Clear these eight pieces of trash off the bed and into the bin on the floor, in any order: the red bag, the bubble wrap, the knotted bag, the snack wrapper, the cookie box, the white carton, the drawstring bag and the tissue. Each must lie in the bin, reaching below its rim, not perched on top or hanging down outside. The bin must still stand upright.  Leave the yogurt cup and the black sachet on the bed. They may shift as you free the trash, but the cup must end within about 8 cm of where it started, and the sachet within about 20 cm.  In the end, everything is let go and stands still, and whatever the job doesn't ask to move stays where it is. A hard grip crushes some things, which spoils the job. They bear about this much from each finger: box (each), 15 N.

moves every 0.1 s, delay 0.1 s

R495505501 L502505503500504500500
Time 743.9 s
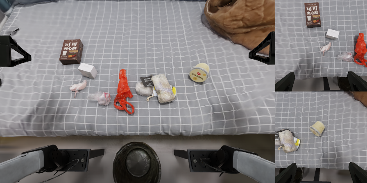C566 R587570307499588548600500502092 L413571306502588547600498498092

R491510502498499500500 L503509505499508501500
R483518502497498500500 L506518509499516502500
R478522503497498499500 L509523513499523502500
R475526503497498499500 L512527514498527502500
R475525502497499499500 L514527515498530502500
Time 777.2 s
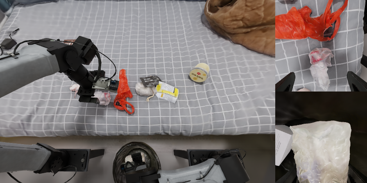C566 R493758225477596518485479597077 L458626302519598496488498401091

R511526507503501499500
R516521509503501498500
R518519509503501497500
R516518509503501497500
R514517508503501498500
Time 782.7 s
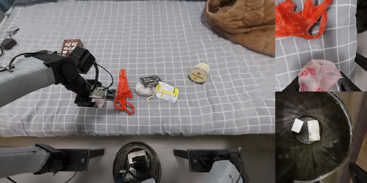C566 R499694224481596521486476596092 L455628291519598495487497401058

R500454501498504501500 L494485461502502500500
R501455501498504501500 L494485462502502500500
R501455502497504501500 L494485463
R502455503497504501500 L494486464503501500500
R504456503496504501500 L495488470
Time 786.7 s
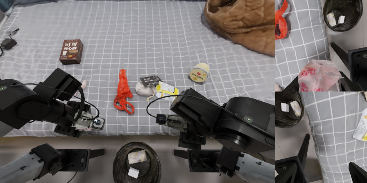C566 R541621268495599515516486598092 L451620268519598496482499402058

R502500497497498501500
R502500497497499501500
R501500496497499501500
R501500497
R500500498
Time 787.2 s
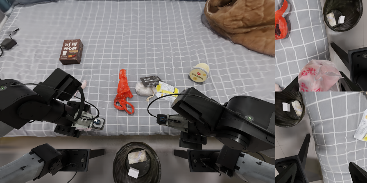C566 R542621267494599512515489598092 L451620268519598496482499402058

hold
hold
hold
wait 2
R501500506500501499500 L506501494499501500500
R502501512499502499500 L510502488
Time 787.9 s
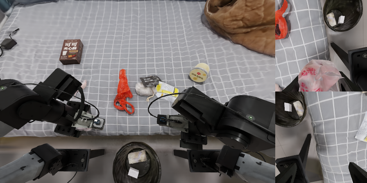C566 R542621267494599511516490598092 L452620268518598495481499402058

R502501524498504499500 L518503478496501501500
R499500532498504499500 L521505470494500501500
R496497540499504500500 L524507466493498502500
R494495542499503501500 L524508465492497502500
R495495543499503501500 L525509465492496502500
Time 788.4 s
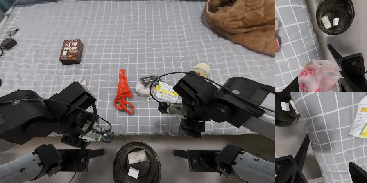C566 R545623278499600506525494597092 L461621257517598490474495404058

R495496543499503501500 L525510464491496503500
R495498543499503501500 L524512463490495504500
R496500544499504501500 L524514464490495504500
R496504543499504501500 L524516465491496503500
R496508542499504501500 L523518465491496503500
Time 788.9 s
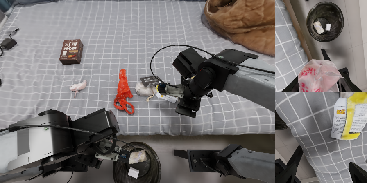C566 R545624294501600501533498595092 L473624244516597482472487405058

R496513540499504500500 L521522466491497504500
R497516538499505500500 L518526466490497505500
R497515531500504500500 L515531468492497505500
R497513526500503500500 L512533469494497505500
R496506518 L509536472496497505500
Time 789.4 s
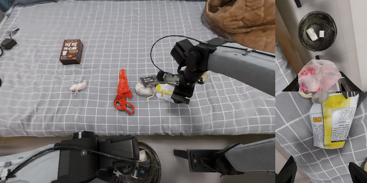C566 R546631305503600497539502592092 L484633232516595475472480406058

R495502514 L508538474497497505500
R495499511 L505541477498497505500
R495499510 L503543480499498505500
R495499510 L500544484499498505500
R497500507 L498546486500498505500
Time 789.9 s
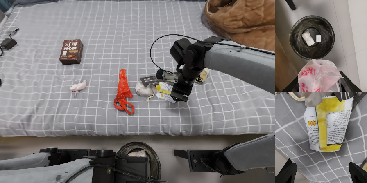C566 R545631307502600498539501592092 L491647222516595473473478406058

R498500504 L497546488500498505500
L496547489501498506500
L496547490501498505500
L496547490501499505500
L495547491502499505500
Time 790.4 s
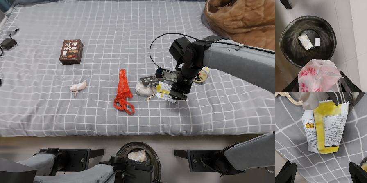C566 R545631308502600498539501592092 L495665217516594472474476406058

L495547491502499505500
L498546491502499504500
L501544491502499503500
L506543492
L507543492
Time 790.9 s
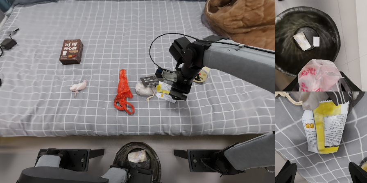C566 R545631308502600498539501592092 L495685212513595472475476406058

L505544494
L503545495
L502545496
L501546497
L499546498
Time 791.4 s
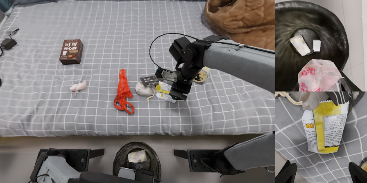C566 R545631308502600498539501592092 L498701210513595472475476406058

L498547499
L497547500
L496547501
L495546501
L494547501
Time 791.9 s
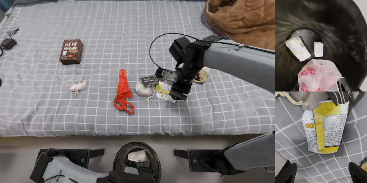C566 R545631308502600498539501592092 L498719209513595472476476406059

L495547502
L495547502
L494547502
L494546502
L493547502
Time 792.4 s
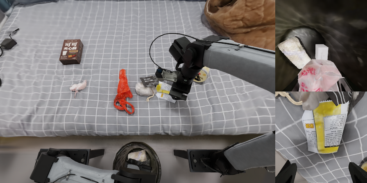C566 R545631308502600498539501592092 L498737209512595472476476406059

L494547502
L493547502
L492545503
L490532503
L489528503
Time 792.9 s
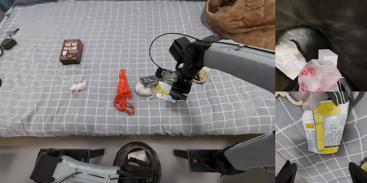C566 R545631308502600498539501592092 L499755209513595472476476406059

L491527503
L492527502
L488522503
L488519503
L489517503
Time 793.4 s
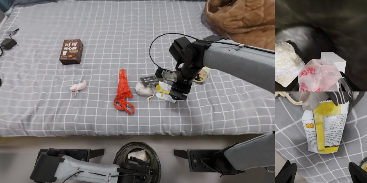C566 R545631308502600498539501592092 L499761209513595472476476406059

L490517503
L489514503
L488514503
L488516503
L488518503
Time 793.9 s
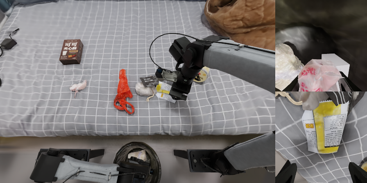C566 R545631308502600498539501592092 L500764209513595472476475406059

L488519504
L487518504
L485516504
L483515504
L483515504
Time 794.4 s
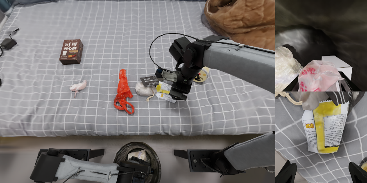C566 R545631308502600498539501592092 L501765208513595471476475406059

L483515504
L483515505
L482515505
L482515505503501501500
R500507499500501500500 L490508503502500501500
R501515498500503500500 L498502501501500500500
R503525494499504500500 L498501501501500500534
R507535487497506499500 L497501501501500500534
R508532485496506498500 L497500502501500500517
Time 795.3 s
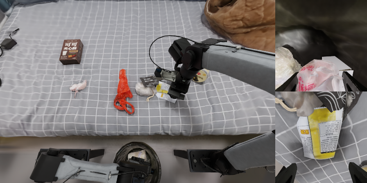C566 R544637310500600503541497591092 L501765208514595471476475406091

R507524486495505498500 L497498502
R506518489496504498500 L497491501
R505516491497503499500 L498483501
R506516490497503499500 L505472500
R506515490497502499500 L514465498500500496500
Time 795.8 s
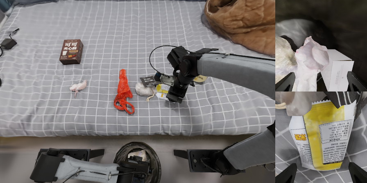C566 R544642309500600502542498591092 L496762209510595472477474406091

R506513490496502498500 L518465497500500496500
R506511490496502498500 L514476498500500497500
R506510490497502499500 L509481499
R505509491497502499500 L504483500
R506509490497502499500 L504482500
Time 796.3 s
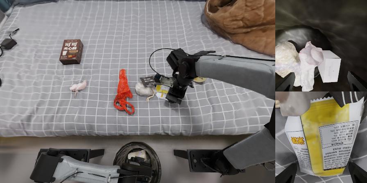C566 R544645309500600502542498591092 L498753209511595471477474406091

R505508490497502499500 L507483500
R506509490497502499500 L510484499500500497500
R506509490497502499500 L511483499500500496500
R506509490497502499500 L510484499500500496500
R505509490496503498500 L509484500500500497500
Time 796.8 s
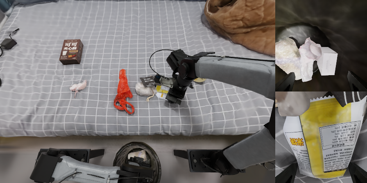C566 R544645309500600502542498591092 L499749209512595471476474406091

R505508490496503498500 L508488500
R505507491497502499500 L509490499
R505507491497502499500 L508492499
R505507491496502499500 L508493499
R505507491496502499500 L508493499
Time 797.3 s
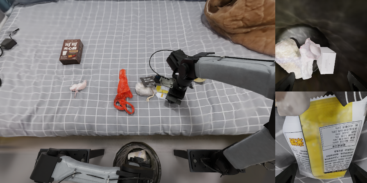C566 R544645309500600502542498591092 L498748209512595471476474406091

R505507491497502499500 L507493499
R505507491497502498500 L507494500
R505507491497502498500 L506496500
R505507491497501498500 L502498500
R505507491497501498500
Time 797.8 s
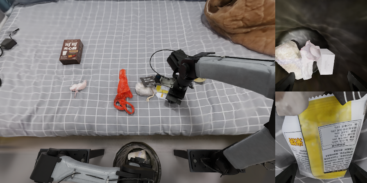C566 R544645309500600502544498590092 L500746209513595471476475406091

R505507491497501498500
R504507491497501498500
R504507491497500498500
R504507491497500498500
R504507491497500498495 L501493500
R504508491497500498495 L501485500
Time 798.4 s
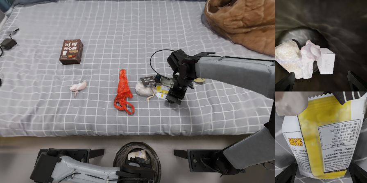C566 R544646309499600501544499590090 L500746209513595471476475406091

R505508492497500498490 L503472500
R505507493498500497490 L503463500
R505507493498500497490 L504458500
R505507493498500497490 L503458500
R505507493498500497490 L500459502
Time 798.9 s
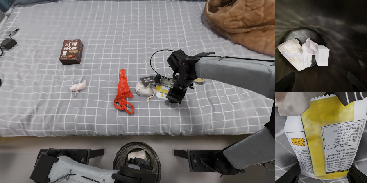C566 R544646309499600501544499590078 L500731209514595471476475406091

R505507493498500497490 L497460503
R510502491498500497490 L495461505
R514497488498500497495 L495461506
R524491484498500497495 L496461507
R532484481498500497495 L496460507
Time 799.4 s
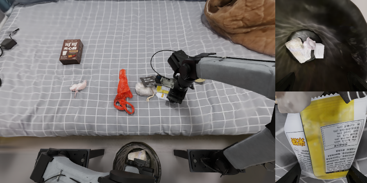C566 R548645305500600498546501589076 L499711210514595472475475406091

R529472486500496498505 L495460508
R520462494503492500500 L495460508
R508454498506488501500 L494461508500500501500
R501452498507486501500 L494461508500499500500
R493457493508485502500 L493461509501497500500
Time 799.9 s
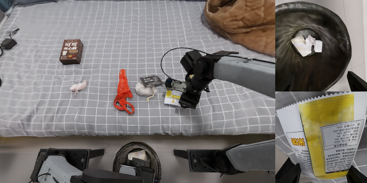C566 R556636298502600492541506591076 L498694212514595472476476406091

R487465485509485502500 L492462510501496501500
R483472477508485502500 L491463511502495501500
R483479468505485501500 L492463512502494501500
R485483464503486500500 L491463512502494501500
R485485464503487500500 L491463513501493501500
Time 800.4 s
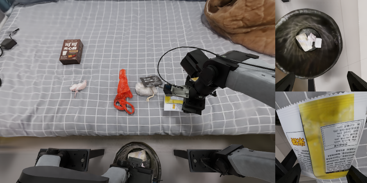C566 R550627286501600497521503598076 L495675216516595475480478405091

R485485465504488500500 L491463513501493501500
R486485465504489501500 L491464513501493501500
R486485465503490501500 L491464512502493501500
R487485465503490501500 L490464512502493501500
R489487471503492501500 L490464513502493501500
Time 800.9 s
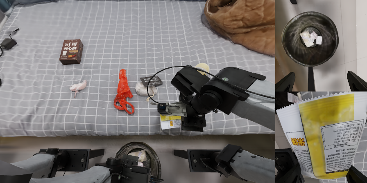C566 R543622271502600498504502600076 L491657220517596477486480403091

R492489476503495501500 L491465513502493501500
R496492486503498501500 L492465514502493501500
R499494493 L495463515501493500500
R501495497 L498461517501493498495
R501495498 L500460518501494497495
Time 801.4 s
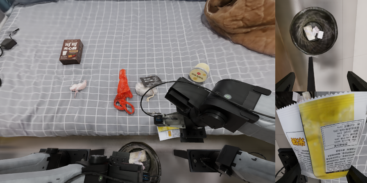C566 R541621267502600498502502600076 L484644225516597480493481402089

R501495498 L496462520502494498490
R501495498 L494464522502495498490
R501496499 L491467524502496498490
R501498500 L490469526502497497493
L487473528502497497500
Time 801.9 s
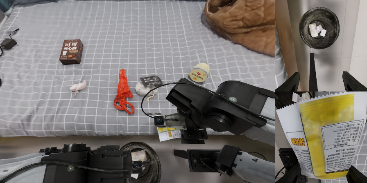C566 R541620267500600500501500600076 L477630233517597484502483402072

L486475530502498498500
L484479531503499498500
L483482532503500498500
L481485532502500498500
L481487532502501498500
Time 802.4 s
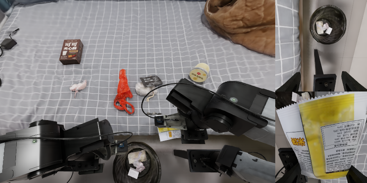C566 R542620267501600500501500600076 L466624247518598488512486402072

L481489532502501498500
L482490529501502497500
L490491520501504497500
L493491516500505497500
L494491515500504497500
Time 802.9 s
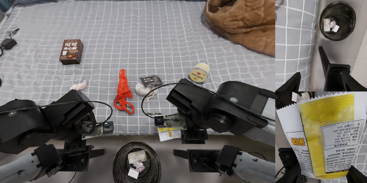C566 R542620267501600500501500600076 L456622258519598492516489402072

L494491516499503497500
L496492513499503498500
L499493510498503498500
L500494508498502498500
L500495508498501498500
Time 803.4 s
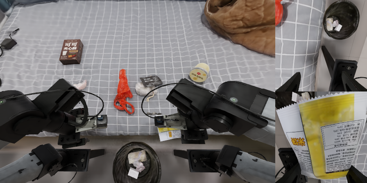C566 R542620267501600500501500600076 L453621262519598494515491402072

L500495508498501498500
L500494508497501498500
L500494508497501498500
L502495506497501498500
L504495503497501498500
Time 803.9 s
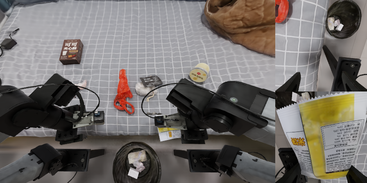C566 R542620267501600500501500600076 L450621265519598494516491402072

L505495502497501498500
L505495502497500498500
L505495502497500498500
L505495502497500498500
L505497501
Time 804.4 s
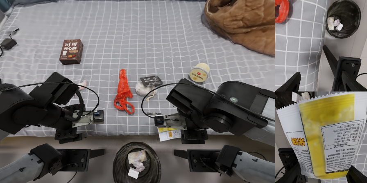C566 R542620267501600500501500600076 L451620265520598493515490402072

L503498500
hold
hold
hold
hold
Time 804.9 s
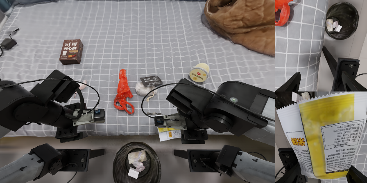C566 R542620267501600500501500600076 L452620265522597492515488402072

hold
R495501494499499500500 L496500507501499501500
R490502488497498500500 L493500513501498501500
R482503479495497501500 L487501523501496501500
R476504473493497502500 L483502530502496501500
R471506468491497502500 L481502535503496501500
R469506467490498502500 L481502537504497502500
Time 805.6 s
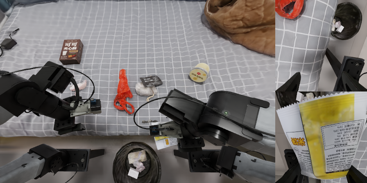C566 R535621257502600496491504600076 L446620276522597493525488404072

R466505467490498503500 L481501537504498502500
R464504467490499504500 L480502537504498502500
R463504468491498505500 L479502537504497503500
R462505468491498505500 L478502537504497503500
R464508468490498505500 L478502537504496503500
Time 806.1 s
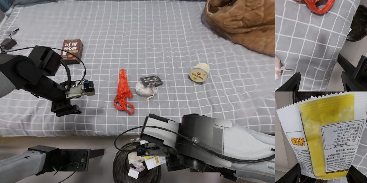C566 R524626244501599487483513598076 L438620291522598498532491406072

R465511468490498505500 L478503537503496503500
R468516469490498504500 L478504536503496504500
R471520469490498502500 L478504537503495504500
R477526471492500500500 L478507536502495504500
R481530472494501499500 L478510536502494503500
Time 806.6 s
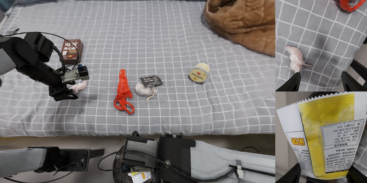C566 R513633234496598479477519595076 L431621306521598503539495408072

R487535475496502498500 L479516533502494503500
R491538478497503497500 L479519531502494503500
R495541482497503497500 L483518524501495503500
R497542484497503496500 L486516519501496503500
R499543486497502496500 L492510511500498503500
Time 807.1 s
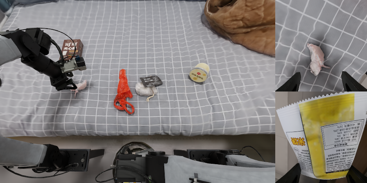C566 R508648226495597478477520595076 L424628317519598507546497411072

R500544487497502496500 L495506505500499503500
R502544488498502497500 L496503503
R503544488498501497500 L496503502
R503544488498501496500 L496503502
R503545489498501496500 L496503502
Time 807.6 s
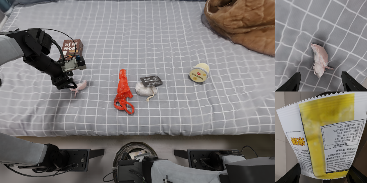C566 R506665222494597478478521595076 L423628319519598507546498411072

R503545489498501496500 L497503501
R504545489498501497500 L498502500
R503545489498501497500
R504545490498501497500
R503545491498501497500
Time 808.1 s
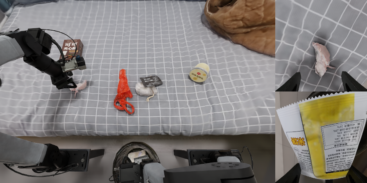C566 R506683218496597477478521595076 L422629319517598507547499411072

R499544491
R495543491
R494543491
R496544493
R497545494
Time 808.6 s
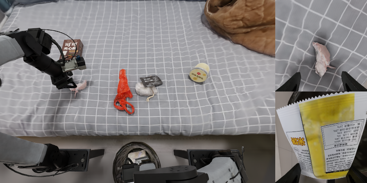C566 R506703216497597477478521595076 L422629319517598507547499412072

R498545495
R498546495
R499546496
R500546497
R501546497
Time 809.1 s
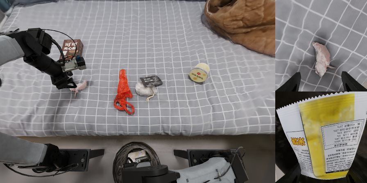C566 R506719215497597477479522595076 L422629319517598507547499412072

R501546497
R501546497
R501546497
R502546498
R502546498
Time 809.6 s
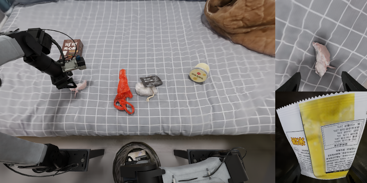C566 R506738215497597477479522595076 L422629319517598507547499412072

R503546498
R503545498
R504532498
R505528498
R504526498
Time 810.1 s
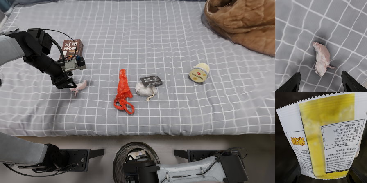C566 R505752215496597477479521595076 L422629319517598507547499412072

R505527498
R508521498
R509518499
R507517498
R506517498
